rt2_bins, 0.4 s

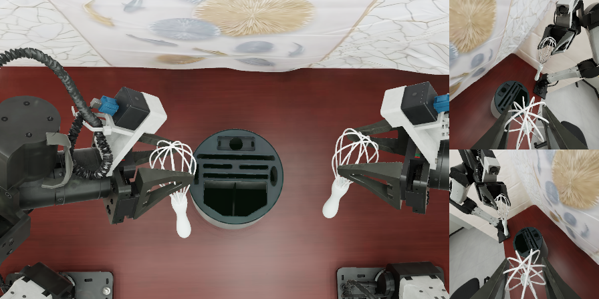R 197 -155 384, 20 89 -41, 87 -36 -35, 48. L 188 56 381, 16 -88 -45, -82 -37 43, 46. Camera 108 -1 954, 16 0 -99, -2 -100 0

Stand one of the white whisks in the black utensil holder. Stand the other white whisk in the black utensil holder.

0 123 136 138 130 108 147 144 125 109 128 128 104 107 148
